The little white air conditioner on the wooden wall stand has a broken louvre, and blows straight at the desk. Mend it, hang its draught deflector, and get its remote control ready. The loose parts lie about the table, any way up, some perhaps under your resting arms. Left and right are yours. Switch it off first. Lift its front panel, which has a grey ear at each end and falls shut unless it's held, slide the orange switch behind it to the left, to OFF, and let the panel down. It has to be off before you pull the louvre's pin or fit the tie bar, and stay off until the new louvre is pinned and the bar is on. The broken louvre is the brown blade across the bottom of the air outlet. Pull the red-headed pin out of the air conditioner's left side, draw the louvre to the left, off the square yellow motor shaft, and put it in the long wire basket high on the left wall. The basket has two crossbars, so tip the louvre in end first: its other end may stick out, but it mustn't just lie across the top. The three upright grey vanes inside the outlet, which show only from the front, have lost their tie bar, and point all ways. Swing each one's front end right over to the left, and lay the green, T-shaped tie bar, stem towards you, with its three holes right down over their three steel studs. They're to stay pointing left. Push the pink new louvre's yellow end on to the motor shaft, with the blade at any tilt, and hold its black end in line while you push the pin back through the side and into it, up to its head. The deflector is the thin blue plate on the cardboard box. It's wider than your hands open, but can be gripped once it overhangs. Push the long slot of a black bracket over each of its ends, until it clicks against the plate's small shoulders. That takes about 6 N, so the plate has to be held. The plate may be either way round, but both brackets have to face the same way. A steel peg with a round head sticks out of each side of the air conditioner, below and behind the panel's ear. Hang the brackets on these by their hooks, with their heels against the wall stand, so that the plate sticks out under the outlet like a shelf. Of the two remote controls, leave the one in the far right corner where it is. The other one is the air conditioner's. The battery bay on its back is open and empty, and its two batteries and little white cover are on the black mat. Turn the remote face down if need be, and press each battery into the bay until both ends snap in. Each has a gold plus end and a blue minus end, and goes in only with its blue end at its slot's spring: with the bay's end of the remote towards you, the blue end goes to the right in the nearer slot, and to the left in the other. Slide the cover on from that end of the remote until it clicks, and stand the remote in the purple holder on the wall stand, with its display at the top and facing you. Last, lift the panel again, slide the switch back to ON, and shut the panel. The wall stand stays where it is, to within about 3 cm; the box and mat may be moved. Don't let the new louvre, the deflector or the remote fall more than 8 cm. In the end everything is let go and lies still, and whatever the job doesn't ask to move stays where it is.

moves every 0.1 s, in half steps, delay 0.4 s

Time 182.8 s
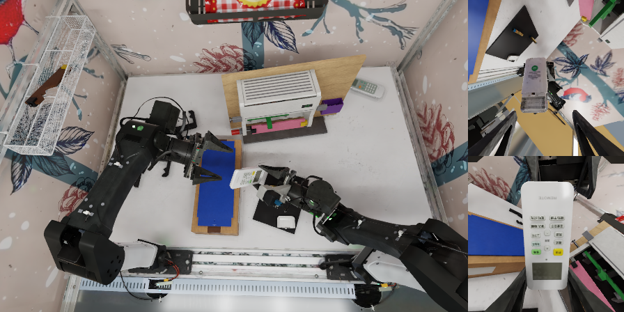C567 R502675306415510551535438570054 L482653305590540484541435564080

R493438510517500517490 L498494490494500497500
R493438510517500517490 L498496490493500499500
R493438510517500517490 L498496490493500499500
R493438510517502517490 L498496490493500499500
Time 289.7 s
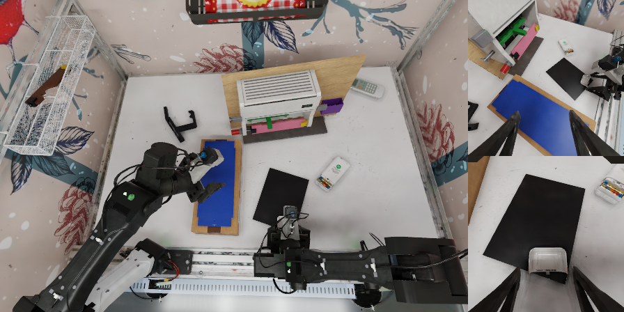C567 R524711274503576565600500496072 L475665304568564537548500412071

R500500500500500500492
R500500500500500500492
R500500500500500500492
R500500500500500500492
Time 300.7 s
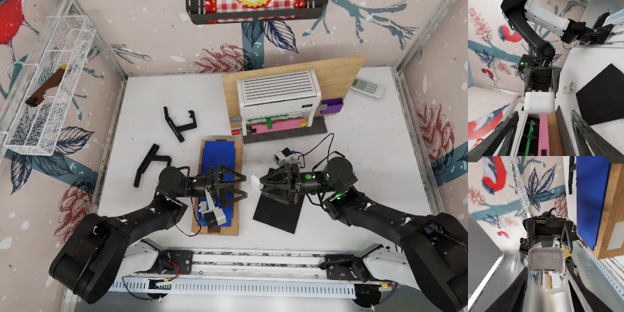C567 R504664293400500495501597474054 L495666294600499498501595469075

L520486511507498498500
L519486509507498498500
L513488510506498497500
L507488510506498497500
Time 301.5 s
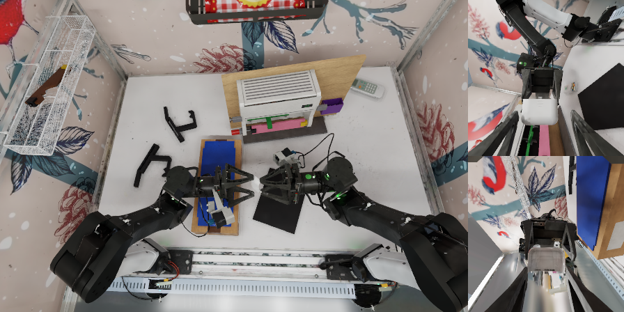C567 R504664293400500495501597474054 L499666294600499500501595469075

L503482506508502497500
L504482504508502497500
L504482504508502497500
L504482504508502497500
L504482504508502497500
L504482504508502497500
L504484504507502496500
L501490501
L500494500
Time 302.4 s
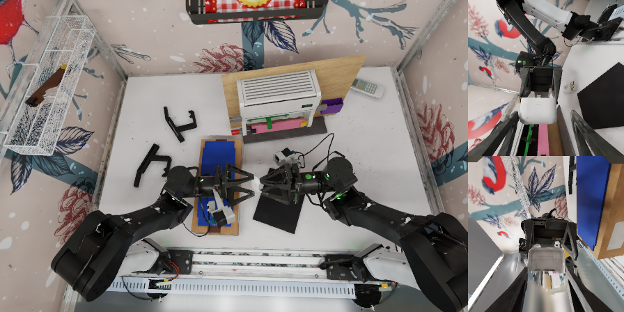C567 R504664293400500495501597474054 L500666295600500501501595469075

L499494499
L499494499
L500494500
L500494500
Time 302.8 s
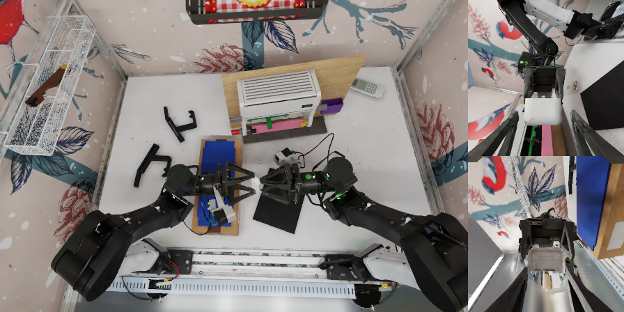C567 R504664293400500495501597474054 L500665296600499501501596471075

L500494500
L500494500
L499494499
L499496499
L500496500
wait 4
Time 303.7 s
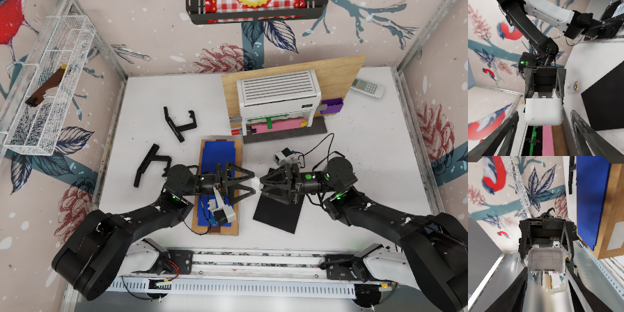C567 R504664293400500495501597474054 L500664296600498500502596472075

L500498500500500500495
L500498500500500500495
L500500500500500500492
L499500499500500500492
L499500499499500501492
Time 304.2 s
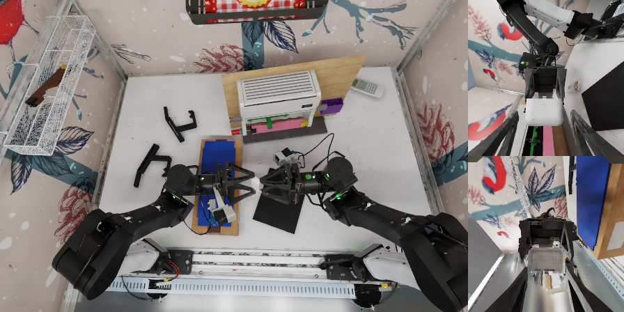C567 R504664293400500495501597474054 L500664296600498500502596472074

L499500499499500501492
L499500499499500501492
L500500500499500501492
L500500500499500501492
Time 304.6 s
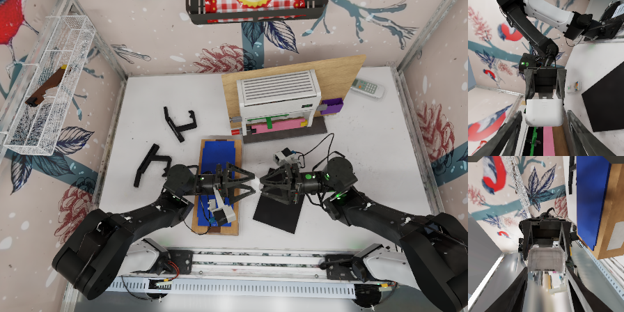C567 R504664293400500495501597474054 L500664295600498500502596472063

L499500499500500500492
L499500499500500500492
L500500500500500500495
L500500500500500500506
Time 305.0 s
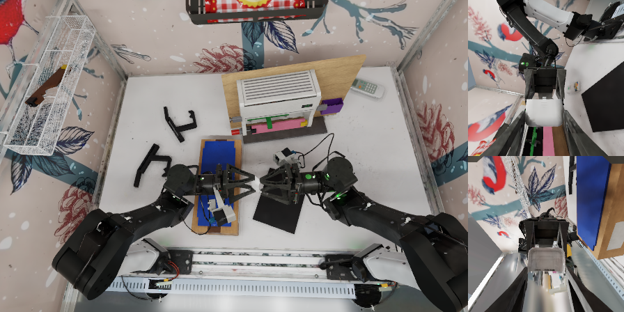C567 R504664293400500495501597474054 L500664295600498500502596472054

hold
hold
hold
hold
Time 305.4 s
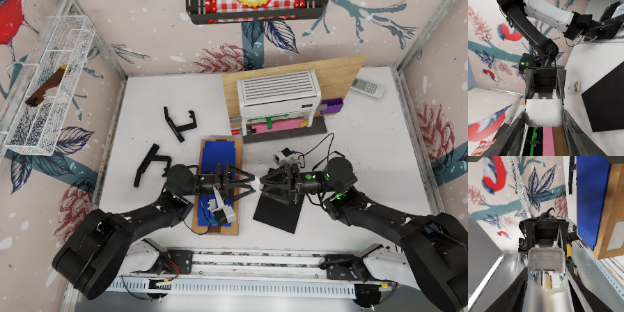C567 R504664293400500495501597474054 L500664295600498500502596472054

R500500500500500500516
R500500500500500500516
R500500500500500500511
hold
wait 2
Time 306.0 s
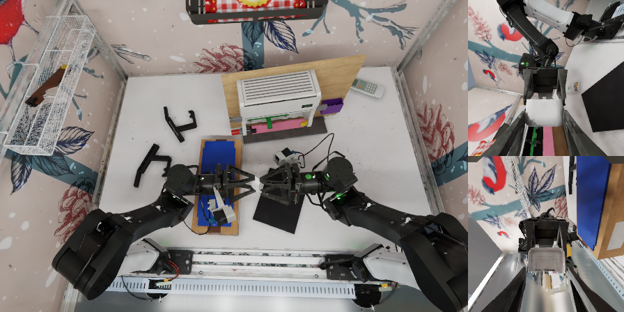C567 R504664293400500495501597474069 L500664295600498499502596472054

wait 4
R528502502499500499500
R557504504497502497500
R567490520494506494500
R560478530491506492500
R537484522490502490500
R528470532487508488500
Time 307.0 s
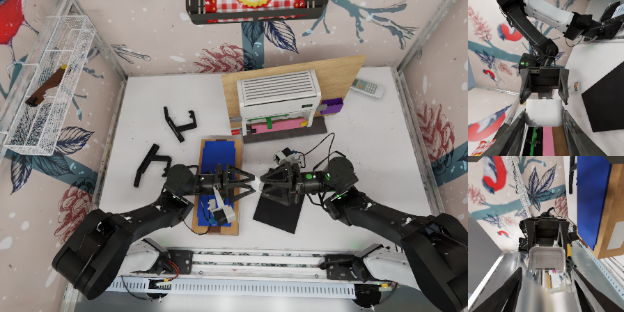C567 R507663295400499496500597476069 L500664295600498499502596472054

R525462538481514482500
R525456543478518482500
R532454539474524475500 L506500500490498502500
R542464531467528468500 L513500498480494503500
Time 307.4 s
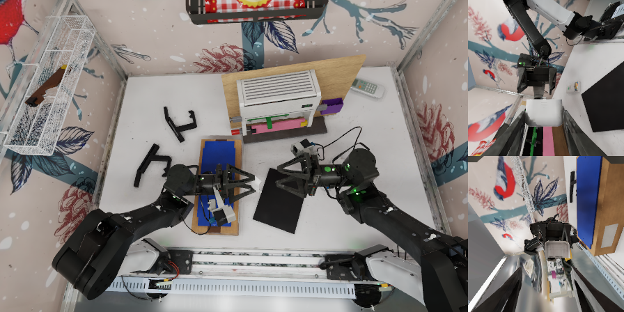C567 R515658299400502502501597476069 L500664295600498499502596472054

R536484520467524471500 L513500501479494502500
R541492509465524467500 L521506504469490504500
R547506500459524461500 L527512509461486507500
R558506503458526454500 L534518510449482510500
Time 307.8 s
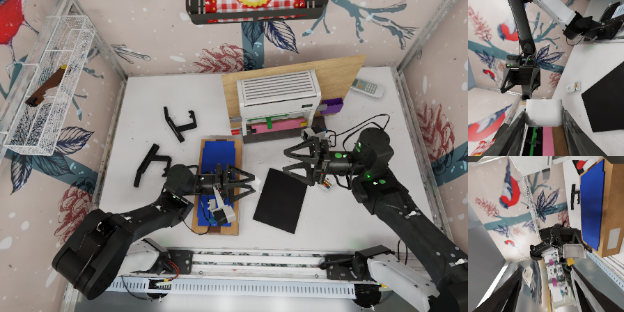C567 R520645306401510513506596472069 L501664295600498499501595470054

R562508498459526453500 L534522513445480511500
R565534496455522449500 L533526518442476514500
R565550493452518449500 L533530518442474514500
R568560498452512446500 L534532519442474514500
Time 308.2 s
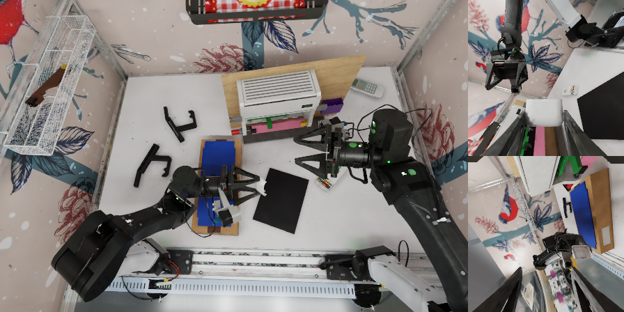C567 R526637309406525524515592463069 L505665294600501502500590456054

R569564502455510446500 L534534519444474516500
R571572507458506446500 L533536520444472516500
R574576509459502447500 L534540519444472518500
R555562500465500461500 L523534516458476515500
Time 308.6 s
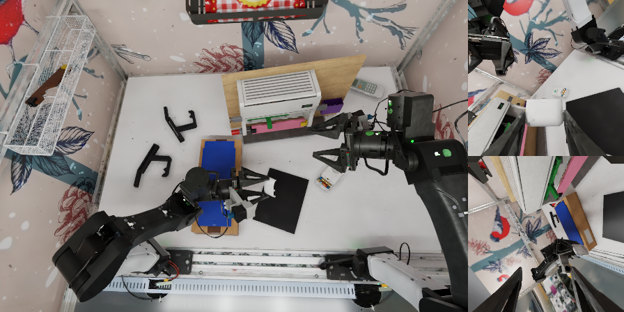C567 R536638313418550529530580448069 L511668294599508508499575434054

R552562503468498464500 L520532516462478514500
R554564504469496465500 L519532515464478512500
R553558511472496468500 L522530512466480512500
R558568514472496468500 L523526511466478512500
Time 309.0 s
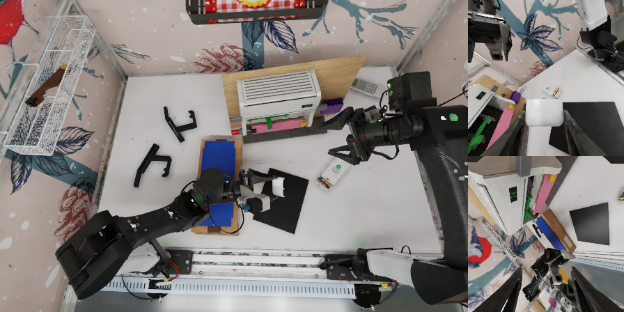C567 R545646318434572523545562436069 L517672295597518515502557418054

R558572511472494468500 L523524511468478511500
R561574514471494467500 L524524509466478512500
R544554503475496477500 L516522510476482511500
R544554503477496478500 L516522510476482511500
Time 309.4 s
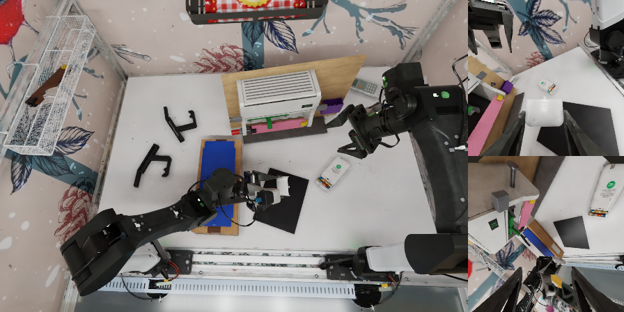C567 R552655322446583515555548431069 L520675297594526520507544410054

R547556503480496478500 L517524508476480511500
R555568511478496474500 L524524506475478512500
R547560506480496478500 L519520507480482509500
R547564500477496478500 L517520508480480509500
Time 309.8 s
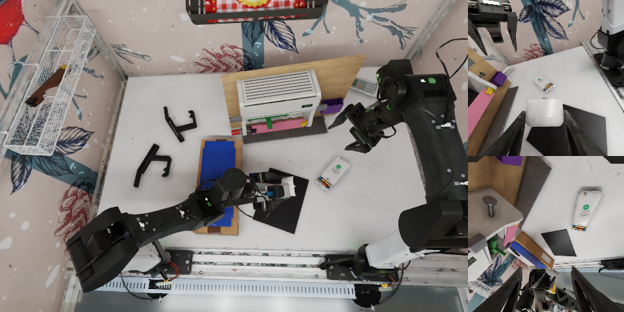C567 R559664327457590508562536430069 L523677297592533523512532406054

R551566496477494478500 L519520509479478510500
R556578493474494475500 L523522508478476512500
R548568490475496479500 L519518507482480510500
R546572483477496481500 L520522508479476510500
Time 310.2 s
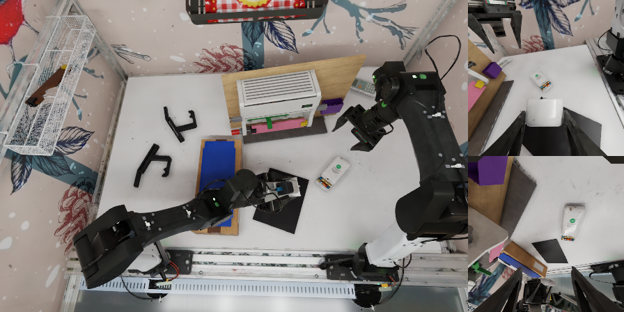C567 R567674330468595501567523429069 L527680297588541526519521404054

R547580476474496481500 L523528508476472513500
R543578472474496484500 L524526506478472512500
R529582470476496485500 L528528508476466516500
R515578467480496489500 L531534511474460519500
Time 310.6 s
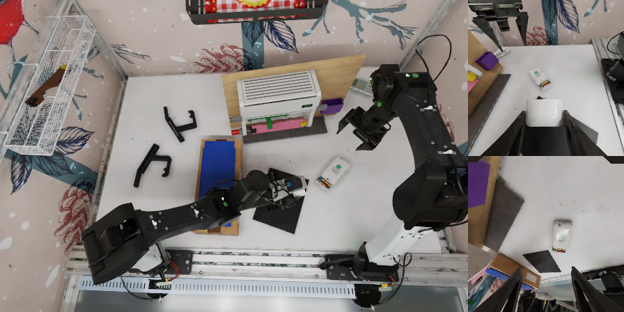C567 R573682333477597497570514430069 L531682298584546529526513404054

R503570467481498493500 L538538512474454519500
R502562472484502496500 L537544510474450522500
R499550475486502498500 L527550512477448522500
R498544473484502499500 L520546514482452522500
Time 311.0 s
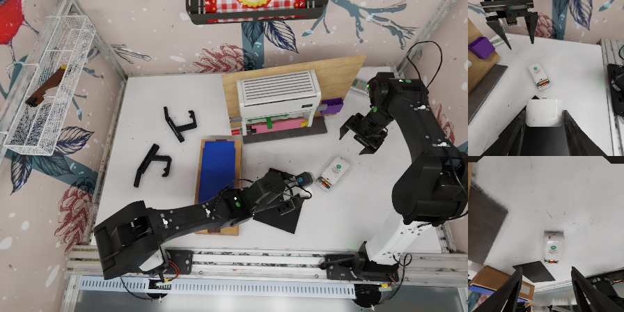C567 R577692331484598492572506431069 L538684298577555533537503407054

R496534472483502498500 L505540513489462517500
R496528472482502499500 L499534513493466516500
R496524469482502499500 L497530511496470516500
R496522466479502499500 L502524510499476513500
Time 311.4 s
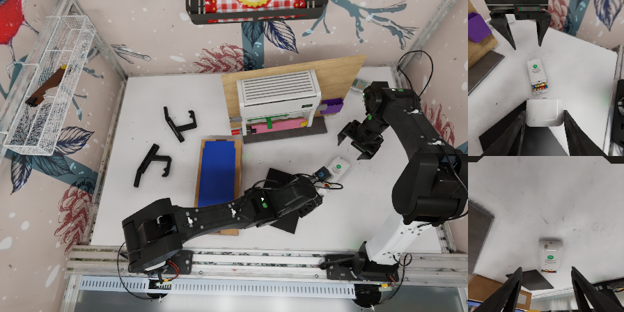C567 R578699331485599492572505431069 L547688298565564540555495417054

R496522463479502499500 L500524506500480511500
R496520463479502499500 L497524506500482511500
R496520463479502499500 L496520507502486510500
R496520463479502499500 L496518507503486508500
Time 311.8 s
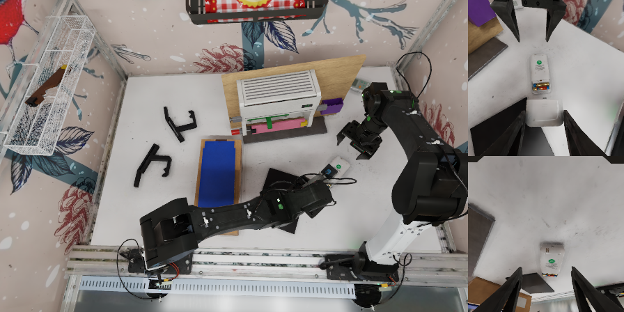C567 R578699332485599494572506431069 L549691299557569545566494425054

R496520463479502499500 L494518506503488508500
R496516463480502501500 L496516504504490510500
R498508468482502502500 L494514503504494510500
R498502473486500500500 L490512504506496508500
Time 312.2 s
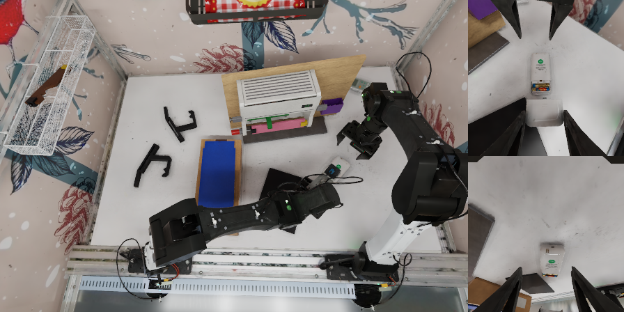C567 R578699332486599494572506431069 L550693299553571547570495429054

R499498480489500500500 L490512504504496507500
R500500483492500500500 L492512506504496507500
R498500484492502500500 L490510504504496507500
R500500486492502500500 L492510506504496507500
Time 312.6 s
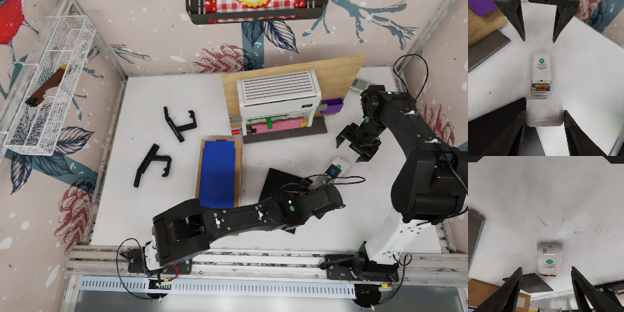C567 R578701330486598490572503431069 L551694299551571548572495430054

R500500486492502500500 L492510506504496507500
R500500486492500500500 L492510506504496507500
R500500486492500500500 L492510506504496507500
R500500486492500500500 L492510506504498507500
R500500486492502500500 L493510504504498507500
R500500486492502500500 L496508502503498506500
R500500489493502502500 L496506502
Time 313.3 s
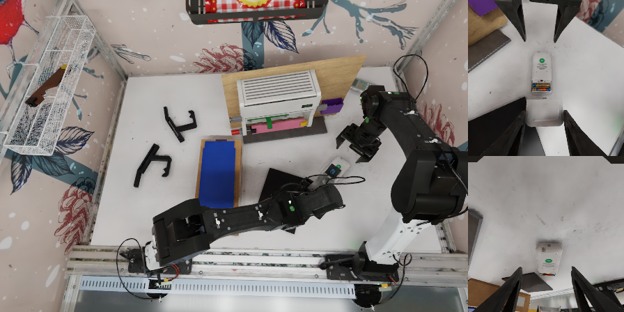C567 R578701329485598489572503431069 L551694299551571548572496431054

R500498492
R500498492
R500498492
R500498492
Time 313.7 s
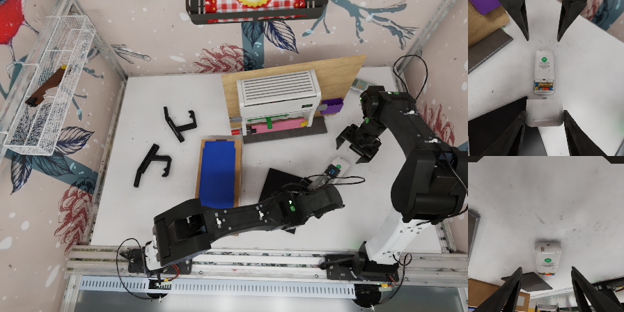C567 R578701329485598488572502431069 L550695300549572549573497432054

R500498492
R500498492
R500498492
R500498492
R500498494
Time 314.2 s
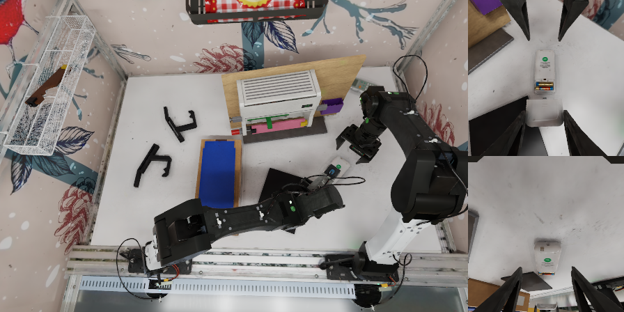C567 R578701329485598488572502431069 L550695300548572550573498432054

hold
hold
hold
hold
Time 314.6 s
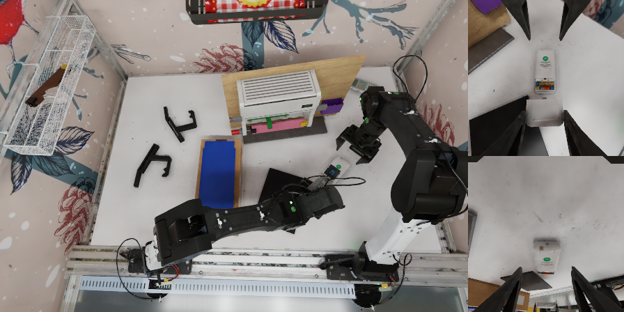C567 R578701328485598486572501431069 L550695300548572550573499432054

hold
hold
R500498503
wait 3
R496520499 L503518506
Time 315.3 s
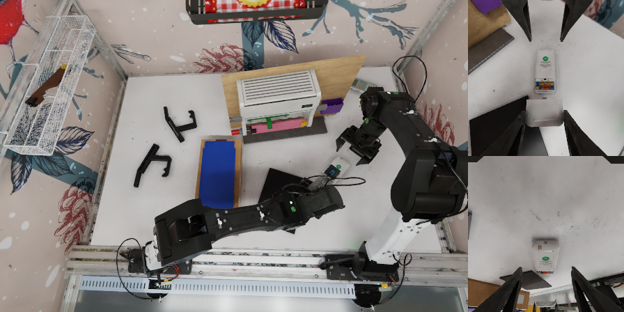C567 R577701327485598485572500430069 L550695300548572550573499432054

R491540495 L504536510500502500500
R493542493 L504536510
R491546492499500499500 L505538513
R490542499 L506536511
R490536499 L504532510
R493534496 L502536510499504499500
R494532497 L499534510
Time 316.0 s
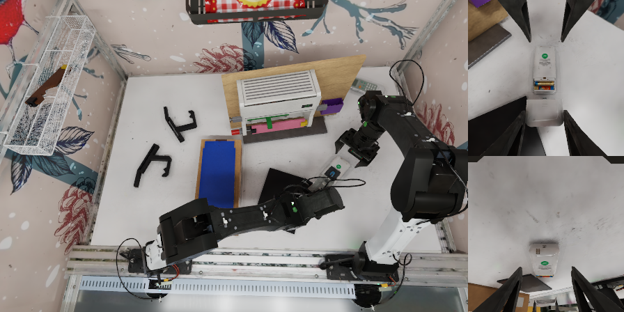C567 R577705326485598484571500430069 L551699300547573550573500431054

R494528497 L497530511
R491528495 L496526510
R490528493 L493520507
R490528493501500501500 L492516506
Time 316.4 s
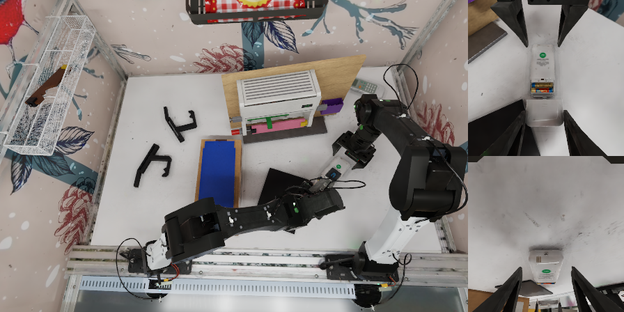C567 R576709326485598485571500430069 L552703301548572550572500431054

R494522494 L494512503
R499514499 L496508502497500497500
R499510499 L496508502
R500510497 L496508502
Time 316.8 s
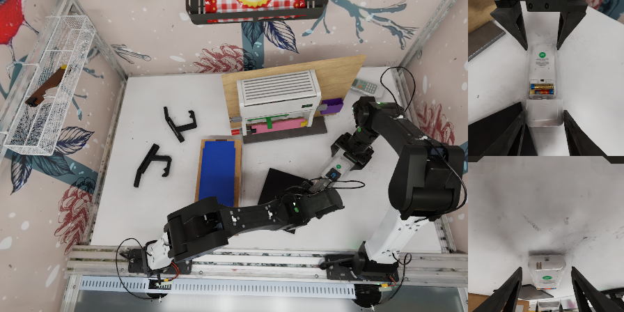C567 R576711326486598485571500430069 L553704301549571550572500431054

R499510499 L496508502
R497510497 L496508502
R497510497 L494508503
R500510497 L496506502
